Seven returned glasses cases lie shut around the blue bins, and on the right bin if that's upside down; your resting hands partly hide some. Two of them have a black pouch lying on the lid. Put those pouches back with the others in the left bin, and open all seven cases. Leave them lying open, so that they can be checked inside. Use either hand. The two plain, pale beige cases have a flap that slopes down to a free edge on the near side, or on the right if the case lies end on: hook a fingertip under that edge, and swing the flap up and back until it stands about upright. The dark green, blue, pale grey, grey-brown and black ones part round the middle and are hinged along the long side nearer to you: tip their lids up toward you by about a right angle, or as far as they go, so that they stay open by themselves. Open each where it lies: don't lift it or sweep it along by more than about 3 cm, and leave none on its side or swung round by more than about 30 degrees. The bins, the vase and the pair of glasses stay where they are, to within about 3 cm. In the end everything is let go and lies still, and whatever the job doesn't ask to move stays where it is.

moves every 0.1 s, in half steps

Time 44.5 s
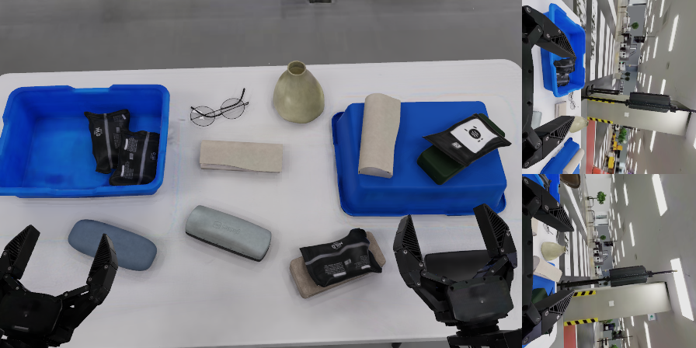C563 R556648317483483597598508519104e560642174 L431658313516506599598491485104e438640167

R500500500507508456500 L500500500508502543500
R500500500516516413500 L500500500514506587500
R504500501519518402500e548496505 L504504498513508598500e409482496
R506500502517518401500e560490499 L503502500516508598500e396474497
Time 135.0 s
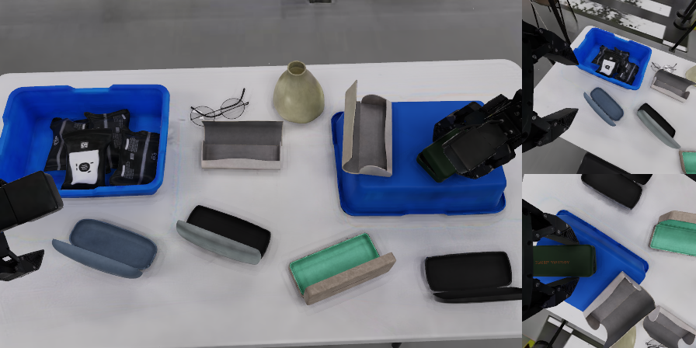C563 R580687354483595525446470579064e608610258 L413661311499590543540539417083e372606221

R501490491529498521500
R501492491528500520500
R503492490528500520500
R503492490528498520500
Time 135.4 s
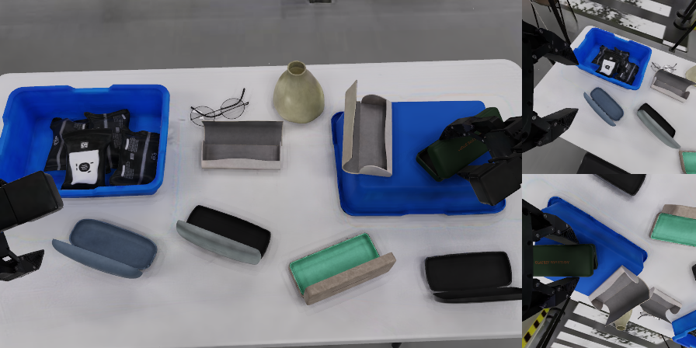C563 R581685353469584545452445569064e617609246 L413661311499590543540539417083e372606221

R504494488528498520500
R504496488528500520500
R505498486526500519500
R504498488526500519500
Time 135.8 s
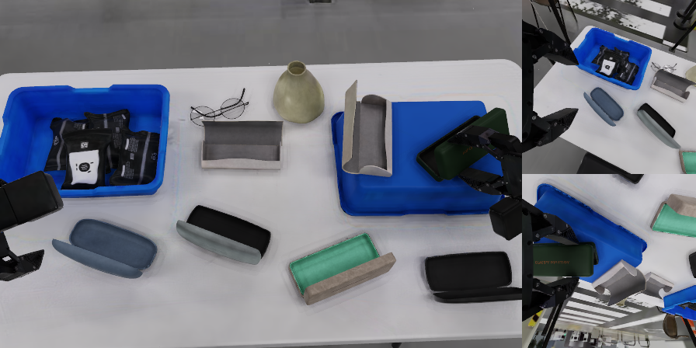C563 R581683352457566562462425554064e621607238 L413661311499590543540539417083e372606221

R504498488528500520500
R507500487528500520500
R509502487526500519500
R508502489528500520500
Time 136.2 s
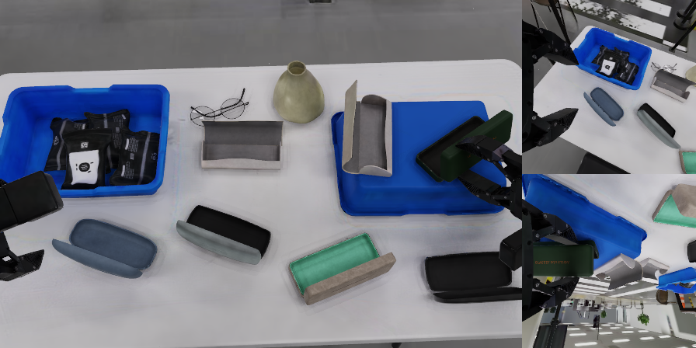C563 R582682350450547573473412538064e622608234 L413661311499590543540539417083e372606221

R507504490528500520500
R507506490525500520500
R505504494513502512500
R503504500
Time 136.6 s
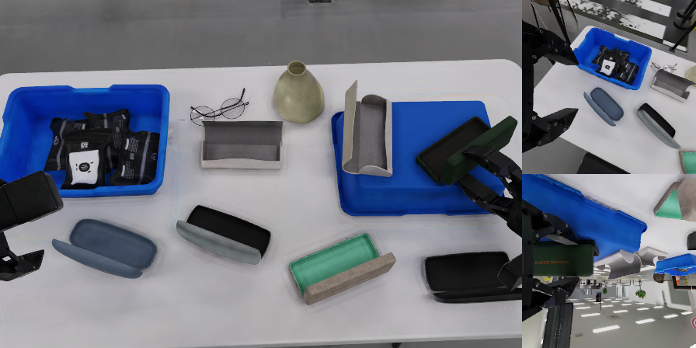C563 R583682348445527579485404522064e619614233 L413661311499590543540539417083e372606221

hold
hold
hold
R502498501500500500514
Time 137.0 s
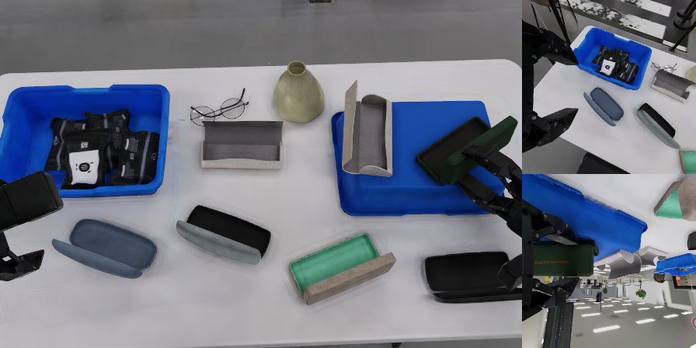C563 R583682348445527579485404522065e619614233 L413661311499590543540539417083e372606221

R502498501500500500510
R502498501500500500508
hold
hold
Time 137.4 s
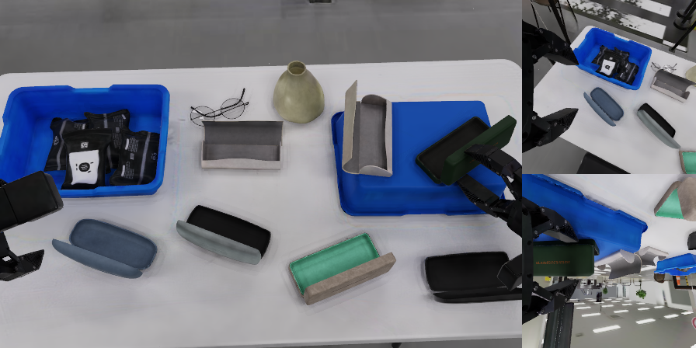C563 R583682348445527579485404522074e620613233 L413661311499590543540539417083e372606221

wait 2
R508494489
R516490477
R527480460
R530470448
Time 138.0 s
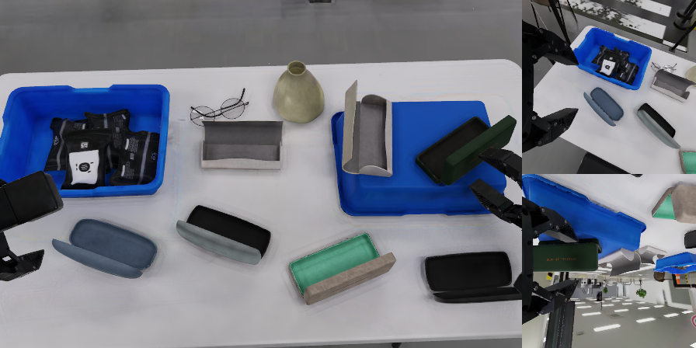C563 R588678343445526579485404522074e623606230 L413661311499590543540539417083e372606221

R521442461485498489500
R506418475472498480500
R498392486471498479500
R494402481468496479500
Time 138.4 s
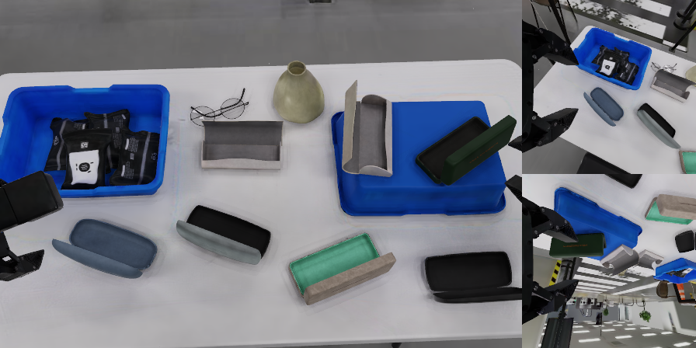C563 R592663339450546574475411538074e629583226 L413661311499590543540539417083e372606221

R495400484471496479500
R498394489472498477500
R495436494485498487500e488434499
R492476501e494474505
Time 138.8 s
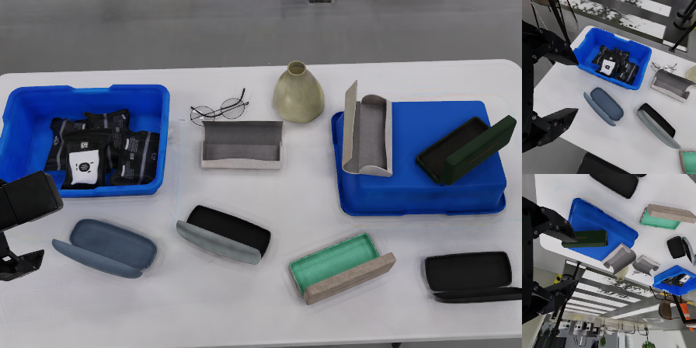C563 R592645337457565563463424553074e628562225 L413661311499590543540539417083e372606221

R496512492
R497504498
hold
hold
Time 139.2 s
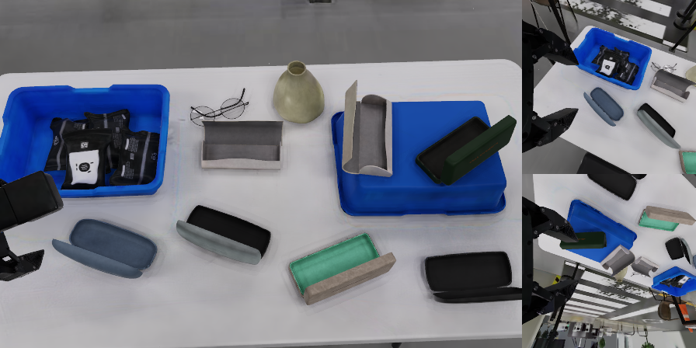C563 R592645336457565563463424553074e627562225 L413661311499590543540539417083e372606221

hold
hold
hold
hold
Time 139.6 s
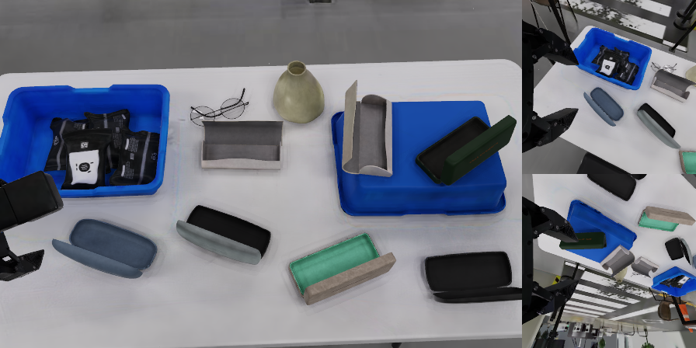C563 R592646336457565563463424553074e627562225 L413661311499590543540539417083e372606221

hold
hold
hold
hold
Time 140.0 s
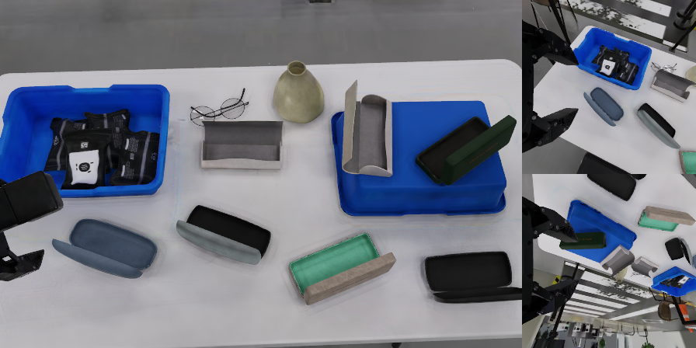C563 R592646336457565563463424553074e627562225 L413661311499590543540539417083e372606221

hold
hold
hold
hold
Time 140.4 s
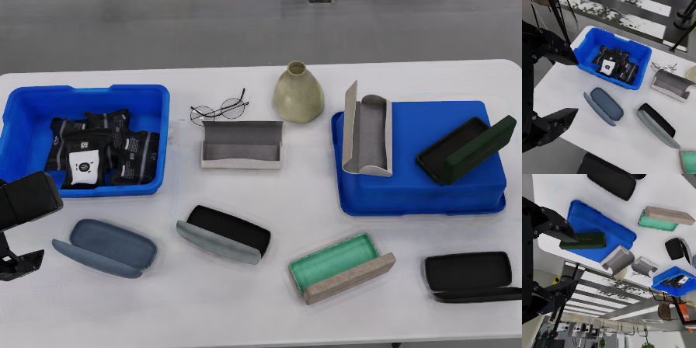C563 R592646336457565563463424553074e627562225 L413661311499590543540539417083e372606221

done
